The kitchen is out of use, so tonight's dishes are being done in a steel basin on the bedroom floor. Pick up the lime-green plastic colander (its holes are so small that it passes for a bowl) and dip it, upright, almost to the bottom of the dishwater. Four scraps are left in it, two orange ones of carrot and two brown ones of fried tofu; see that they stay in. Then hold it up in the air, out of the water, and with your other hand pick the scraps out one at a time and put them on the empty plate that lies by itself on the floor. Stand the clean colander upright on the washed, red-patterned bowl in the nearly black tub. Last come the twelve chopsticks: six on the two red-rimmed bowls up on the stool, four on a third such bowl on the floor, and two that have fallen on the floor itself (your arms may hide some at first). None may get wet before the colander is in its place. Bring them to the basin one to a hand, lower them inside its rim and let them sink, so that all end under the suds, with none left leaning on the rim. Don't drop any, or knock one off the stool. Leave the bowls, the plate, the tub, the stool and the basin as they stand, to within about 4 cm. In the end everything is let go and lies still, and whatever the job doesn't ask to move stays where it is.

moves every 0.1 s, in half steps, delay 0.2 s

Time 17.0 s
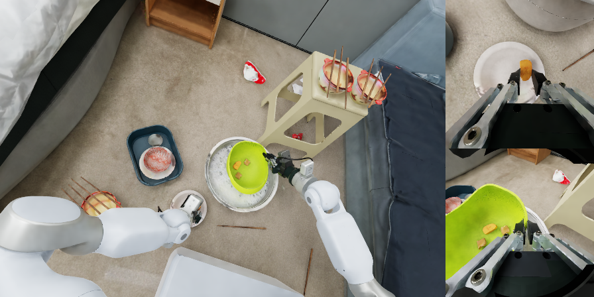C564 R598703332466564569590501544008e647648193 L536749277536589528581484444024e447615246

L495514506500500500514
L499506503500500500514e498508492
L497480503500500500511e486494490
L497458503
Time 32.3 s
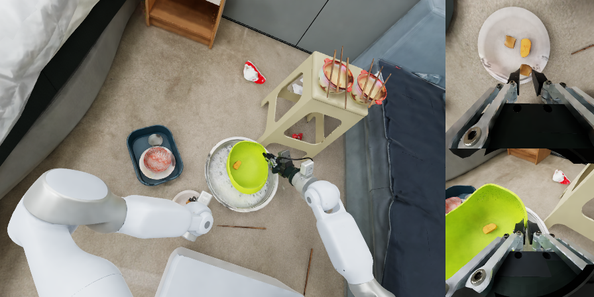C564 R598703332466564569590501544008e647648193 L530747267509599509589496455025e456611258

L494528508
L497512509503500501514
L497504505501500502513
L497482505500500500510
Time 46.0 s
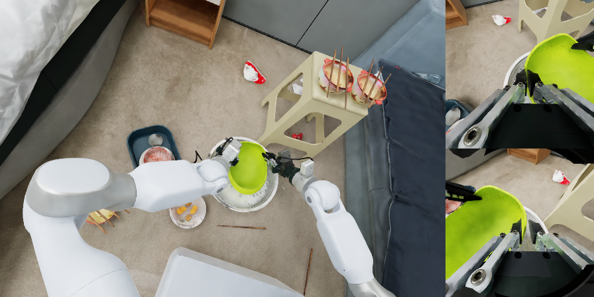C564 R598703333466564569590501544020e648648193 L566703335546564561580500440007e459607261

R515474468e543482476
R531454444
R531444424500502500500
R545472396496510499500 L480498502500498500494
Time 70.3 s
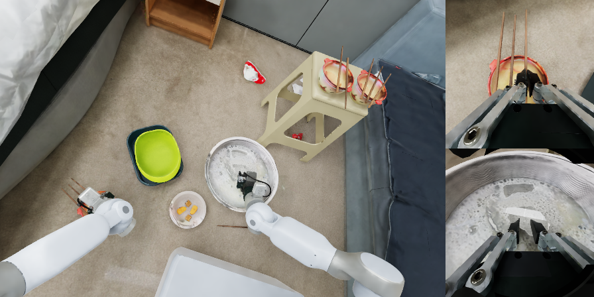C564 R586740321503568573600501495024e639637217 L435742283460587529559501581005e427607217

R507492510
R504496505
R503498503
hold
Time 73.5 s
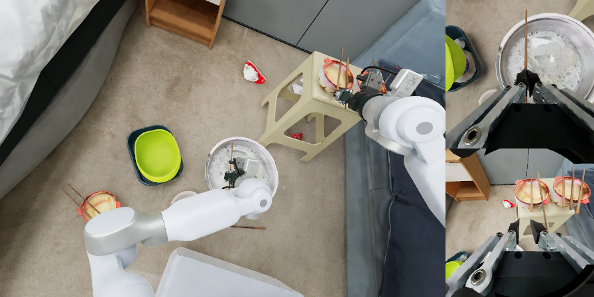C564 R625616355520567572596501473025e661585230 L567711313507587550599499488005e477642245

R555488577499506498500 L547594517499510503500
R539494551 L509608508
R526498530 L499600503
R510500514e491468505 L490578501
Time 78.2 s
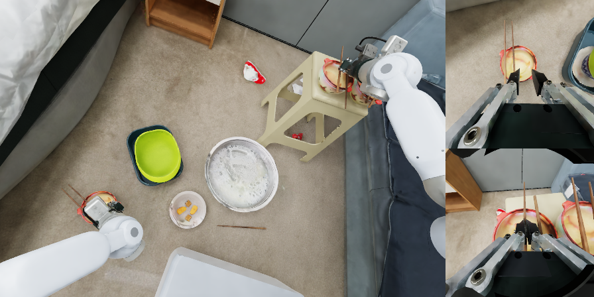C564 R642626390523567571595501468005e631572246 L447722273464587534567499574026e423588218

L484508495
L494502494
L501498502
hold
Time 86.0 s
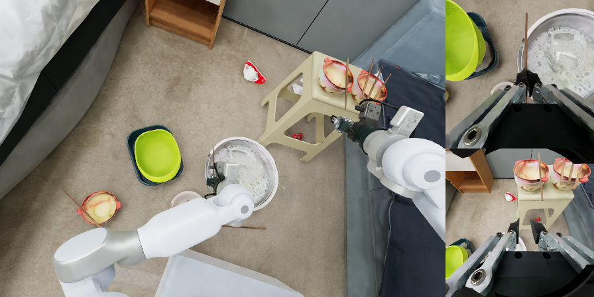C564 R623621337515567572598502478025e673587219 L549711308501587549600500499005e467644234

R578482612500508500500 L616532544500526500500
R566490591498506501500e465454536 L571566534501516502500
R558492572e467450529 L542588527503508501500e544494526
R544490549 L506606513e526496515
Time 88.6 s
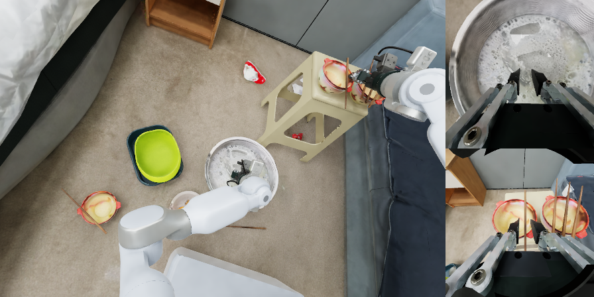C564 R644619376518567572597502474025e656570234 L578729318511587548597501476025e488646246

R516522524 L413422470502484499500e417474490
R510520512 L391460460501478497500e407474476
R506508505500502500484 L372488452500476500500
R501506502500500500484 L373494454500476500500
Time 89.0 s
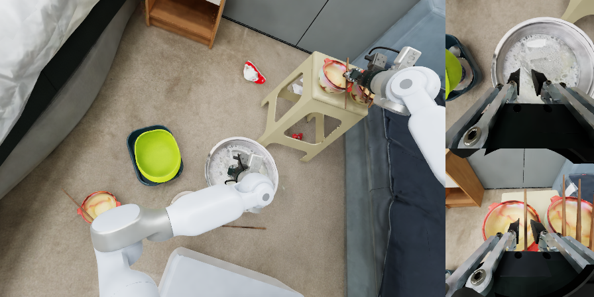C564 R647625382519567572596501474025e649570239 L563710315506587550599500487025e475641245

R498504501500500500485e494484502 L373496454500476500500
R500504500499500498493e494482502 L371496454500474500500
L371496456499474498500
L371496456497474499500
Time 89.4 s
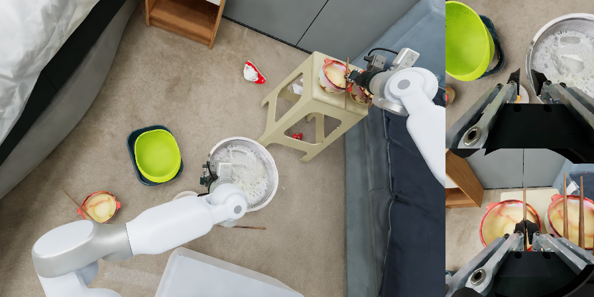C564 R647626383519567572596502473007e648570239 L535709307496586550600501506025e455635235

R497504499 L369496457498474501500e423438446
L372496458500476500500e427428447
L371498456500476500500
Re496484501 L367498457500474500500
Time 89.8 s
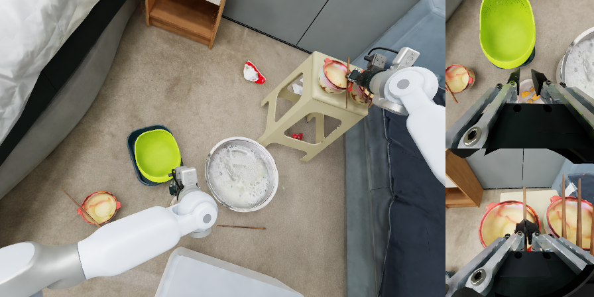C564 R648626383519567572596501473006e647569239 L507708298487587548596500526025e438622225

Re494482502 L369502457500474500500
L366504458499474503500
L367514457499476503500
L366522460501476502500
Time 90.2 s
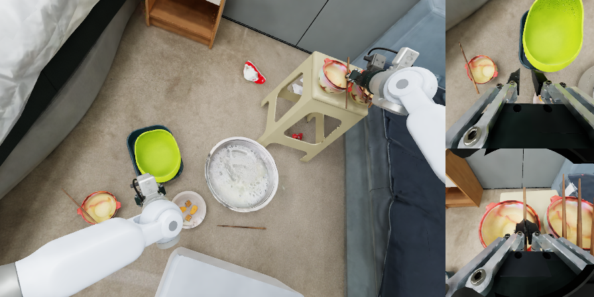C564 R648626383520567572596501473006e647567240 L480708290478587545589499545025e426601219

L362536459499474503500
L362544459497474503500
L368552459497476503500
L372554464499478504500
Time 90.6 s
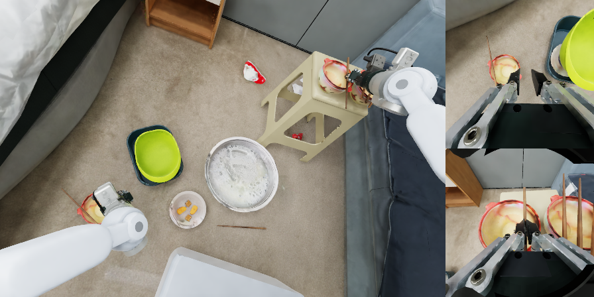C564 R648626383520567572596501473006e647567240 L454713282471587540579499561025e423581221

Re494486502 L392548468499482504500
Re494484502 L408538474499484503500
R504498501 L440526483501490502500
L459516488499494503500
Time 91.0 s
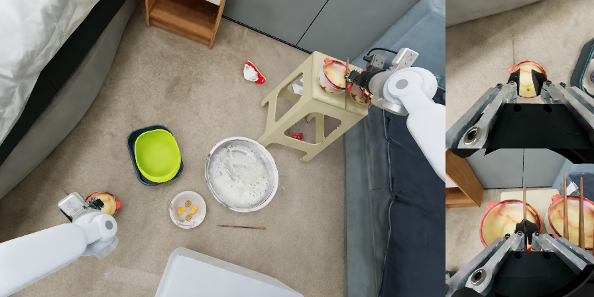C564 R647626383519567572596501473006e646566240 L432722276465587535569500572025e423578222

L481510493
L489504497
L497502497
L499502496
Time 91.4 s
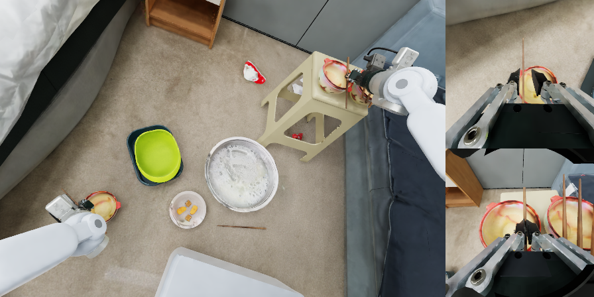C564 R647626383519567572596501473006e646565240 L425725274463587533566500575025e423578222

L497502497
L497502497
L497502497
hold
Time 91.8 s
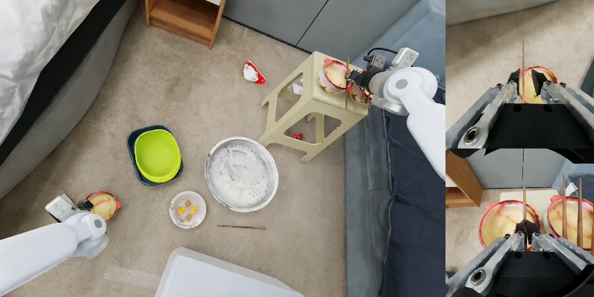C564 R648626383519567572596501473006e646565240 L425725274463587533566500575025e423578221

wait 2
R499480498 L494518506
R499458498 L485536513
R483438480 L475548522
R469432459501498502500 L468552531
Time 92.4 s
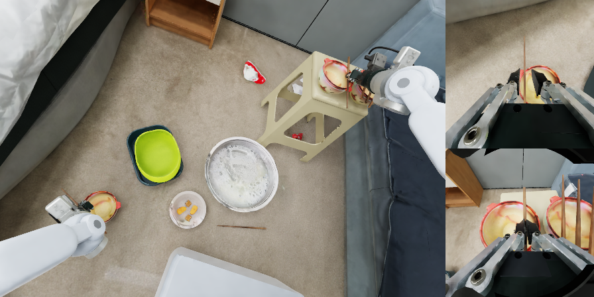C564 R647624383519567572596501473006e647563239 L424728274463587532567501575025e423581220

R435458426501492502500 L469548528
R414488399500488500500 L470540526
R397510383497486499500 L479522521
R395508384498486501500 L488510514
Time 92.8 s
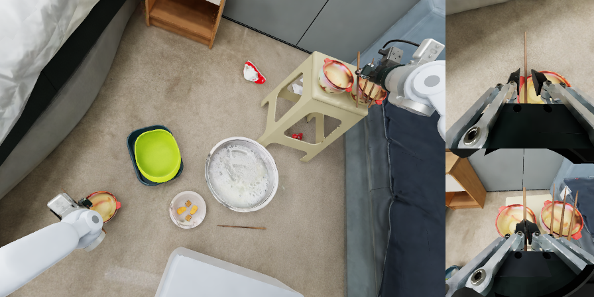C564 R641613372519566572596502473006e655556232 L420739277463587532567501575025e423593216

R398508385498486501500 L493502513503498501485
R403510383500488500500 L499500509502498499485
R404530387500488500500e532520475 L500496506502500499485
R408550392497488499500e525534486 L500496506502500499493
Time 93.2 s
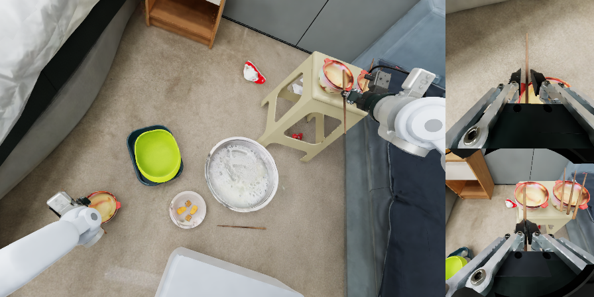C564 R623614349514567573598502480006e665553223 L418742279462587532566501575017e424597215

R418588410498488501500 L499496504
R429606428500488500500 L502498506
R452634448496492499500 L501498504
R464640465496494499500e494588523
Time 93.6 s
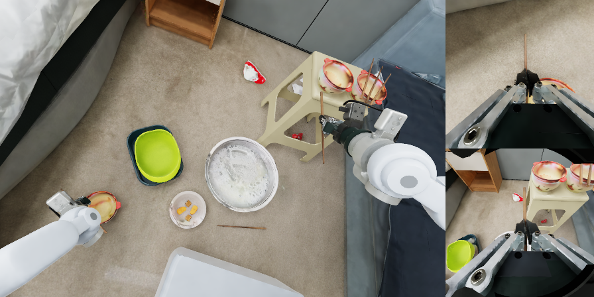C564 R607625331509566575599502487006e669559221 L417742279463587532566500575005e424597215

R475646480e492600521
R478650484
R482646491498498501500
R487646491
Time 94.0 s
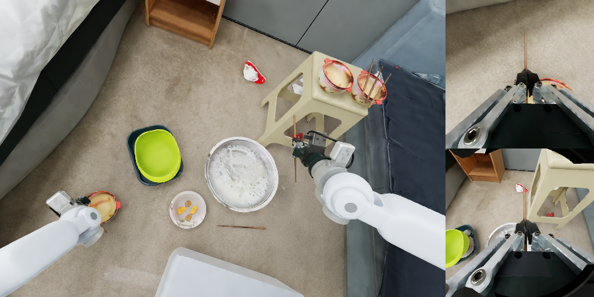C564 R600653326507566574600501490006e668575225 L418742280463587532566500575005e424597215

R487646491497498499500e478602505
R487646491497496499500e476608497
R488648489
R491646492
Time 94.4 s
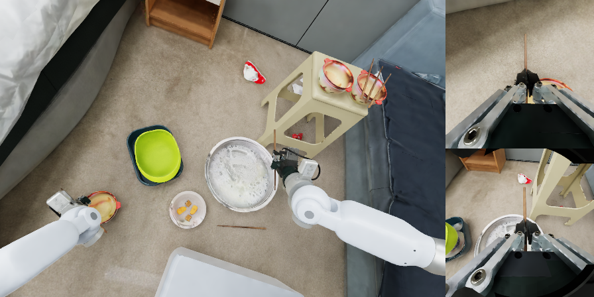C564 R596681325505566575600501493006e662592228 L418742280463587533566500575005e424597215

R494634494
R501624496497500499500e467588481
R504616499e469588474
R505618494
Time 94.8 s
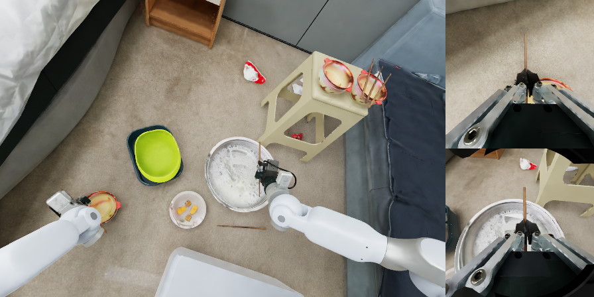C564 R593708324503567574600501494006e654609228 L418742280463587533566500575005e424597215

R503604497
R508596498
R510572499e470552476
R510552497e480544475
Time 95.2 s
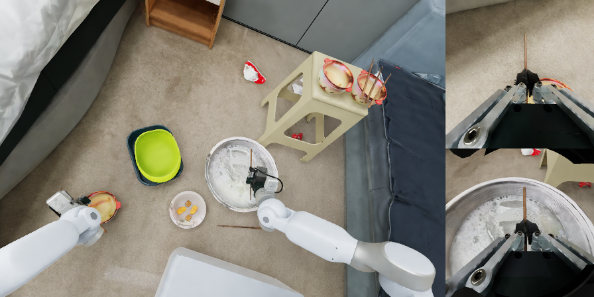C564 R592730324503567574600502494006e647623224 L418742280463587533566500575005e424597215

R506528498500502500520
R502510499500500500520
R500500500500500500515
hold
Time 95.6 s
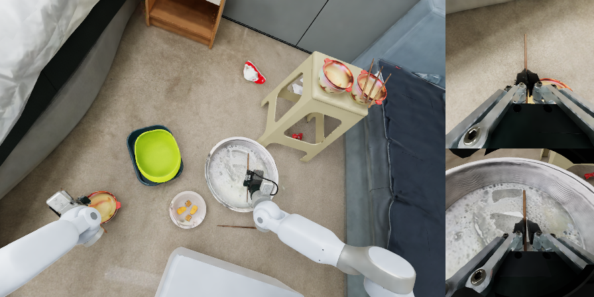C564 R593739323504567574600501494016e642630221 L418742280463587533566500575005e424597215

hold
hold
hold
R500480500 L500480500
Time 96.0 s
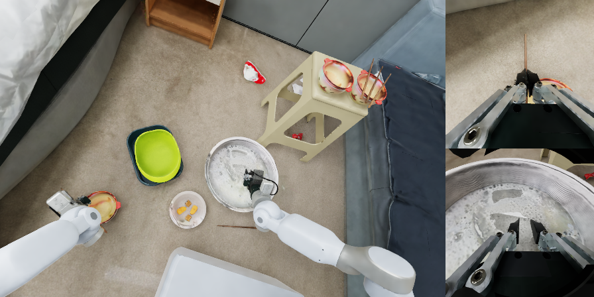C564 R593739324504567574600501494025e643630222 L418742280463587533566500575005e424596216

R500460500 L500460500
R499426503 L509432503500502500500
R498408501 L526418502500504500500
R503382501501502502500e558464484 L559406515500510500500
R508368500e560466477 L585408518497514499500
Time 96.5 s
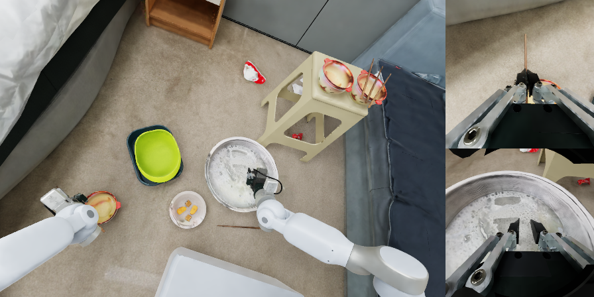C564 R594729323505567574600500493025e648626222 L417731281462586533566500576005e423586219

R519362500503506503500 L611422527499518496500
R528362502503510503500 L623436533499522498500
R535366498501510502500 L635466536499524498500
R540366500501512502500 L640488540501526496500
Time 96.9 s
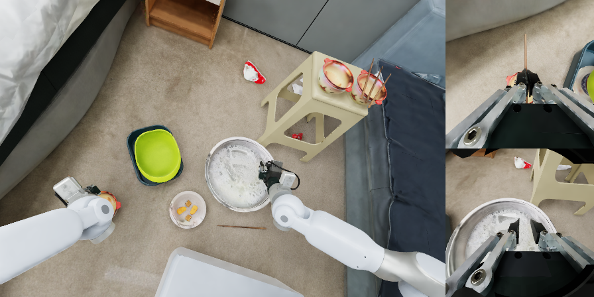C564 R599704323508567573599500489025e660617219 L434713286464586536573501568005e424574223

R542366500503512501500e537472476 L640500539501526496500
R542366500503512501500e532478475 L635500544501526497500
R543372497501512504500 L637502544499524498500
R544368501503512501500 L635500544499524498500e541636491
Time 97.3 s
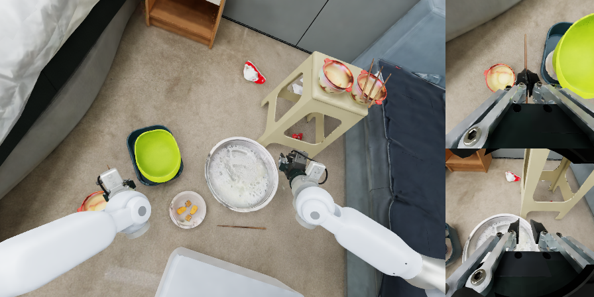C564 R609677323515567572598500479025e668608216 L461710294472586542585501553005e424591219

R547366502502512499500 L633502543501526497500e551622503
R544366501503512501500 L629502544501526497500
R550368507503514501500 L628504542500526500500
R554370513502514499500 L628504542500524500500
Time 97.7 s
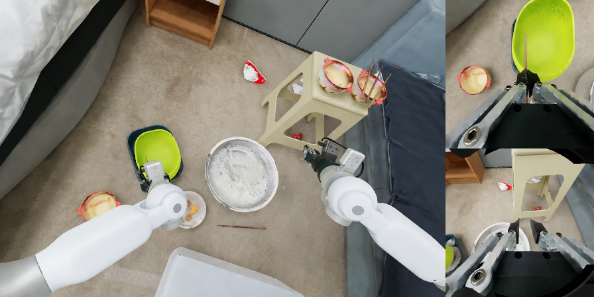C564 R619652322522568570595501470025e673599214 L489710303482587547593500536005e433617219

R564382537502512499500 L628504542500524500500
R577394558502512499500 L626504543500526500500
R586422580502514499500 L626506543498526501500
R582442596503512501500e484440528 L624506543498526501500
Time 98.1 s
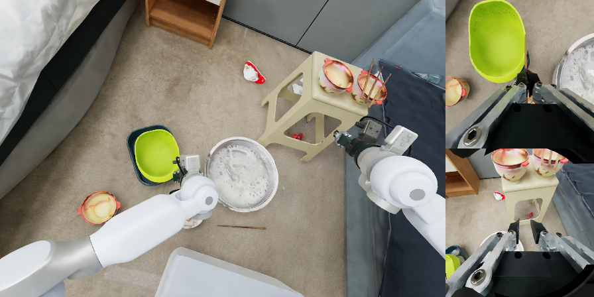C564 R631627326528568568593501462025e675589215 L517710312491586550598500518005e448633228

R583470606501510502500e475444535 L626506543500526500500
R589476613499510498500 L626508543501524502500
R586488608499510498500 L626508543499524503500
R582488604500510500500 L626508543498526501500
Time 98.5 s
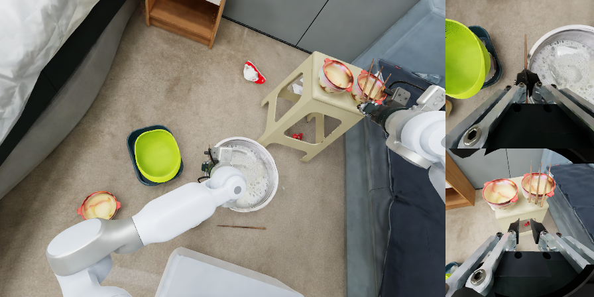C564 R646617346531567567590501457025e671579221 L544710321501587550600500498005e465640238

R572490583498510501500 L610530539500524500500
R561490567500508500500 L599552534501520502500e573484553
R541494544e468468525 L561584521499512504500e556486539
R529498525e478468515 L531596518499508504500
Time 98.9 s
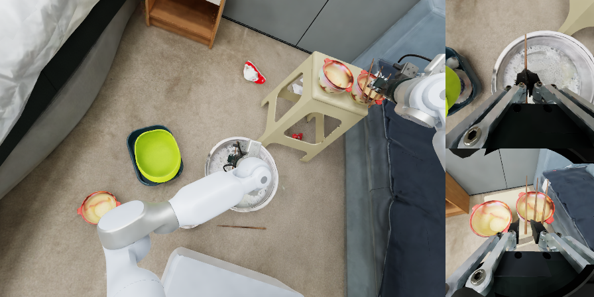C564 R659614366534567566588501453025e661575231 L571713329511586549598499480005e483642248

R518494511 L501608504
R508498504 L494600500
L491576499
L492558494
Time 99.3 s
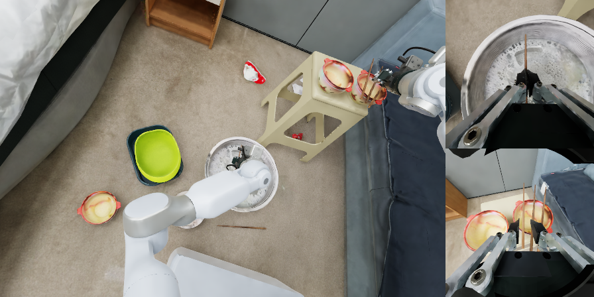C564 R663613370535567566588501452025e657571234 L578730332513586549597500475005e492642252

Re496476501 L496528499500500500522
Re496472499 L496514495498500501522e499492511
R506494500 L497506497498500501516e497490511
hold
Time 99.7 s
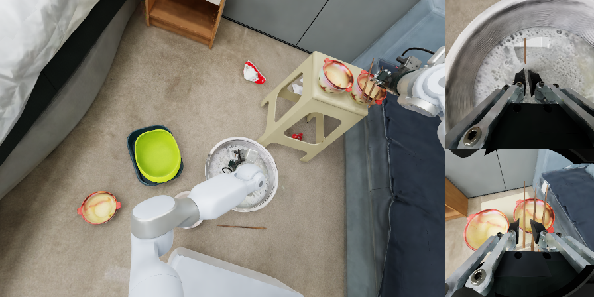C564 R663614370535567565588501452025e657569233 L578739331513587548597500475016e495643251

R499504498 L497504499
L497506497
L499504496
L499504498
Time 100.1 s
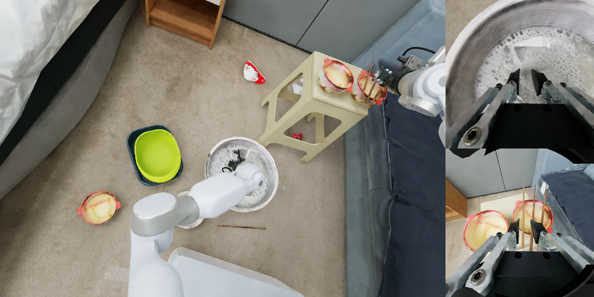C564 R663614370535567565588501452025e657568233 L577739332512587548597500475026e495642253

L499502498
hold
hold
hold
